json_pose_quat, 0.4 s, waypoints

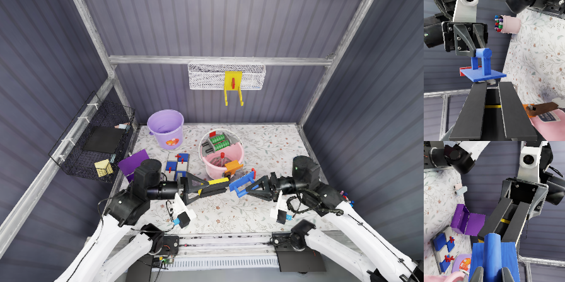R 109 -69 315, -4 98 -17, 3 17 98, 16. L 110 93 329, 14 -95 -28, -16 26 -95, 56. Camera -141 71 878, 64 -2 -76, -2 -100 1
{"right": {"position": [0.109, -0.069, 0.315], "rotation": [0.027, 0.001, -0.766, -0.643], "gripper": 0.016}, "left": {"position": [0.110, 0.093, 0.329], "rotation": [0.005, -0.107, 0.792, -0.601], "gripper": 0.056}}

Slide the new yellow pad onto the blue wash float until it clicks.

{"right": {"position": [0.109, -0.069, 0.314], "rotation": [0.027, 0.001, -0.766, -0.642], "gripper": 0.000}, "left": {"position": [0.113, 0.091, 0.333], "rotation": [0.016, -0.110, 0.788, -0.605], "gripper": 0.015}}
